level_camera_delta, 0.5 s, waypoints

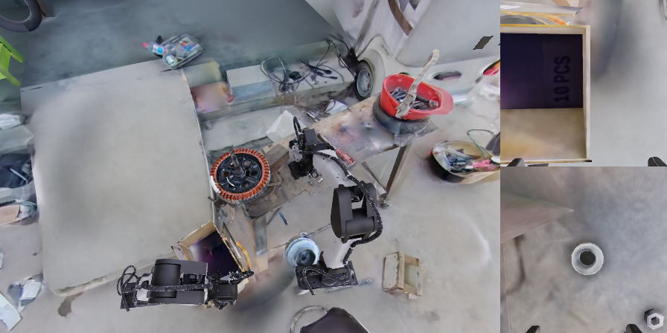R 179 874 498, -11 96 25, 93 1 37, 52. L -129 1105 88, 22 97 14, 57 -1 -82, 74. Camera 1529, -2 86 52, 100 2 0

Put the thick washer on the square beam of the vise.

R500500500500500500499 L499529501502498498499
